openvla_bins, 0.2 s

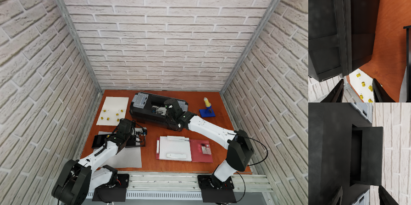R 77 27 845, -23 -30 93, 10 -95 -28, 52. L -140 150 878, 18 -26 95, -9 95 28, 43. Camera 895, 1 -63 -78

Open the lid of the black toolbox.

127 127 133 127 128 128 142 131 127 129 130 128 134 120
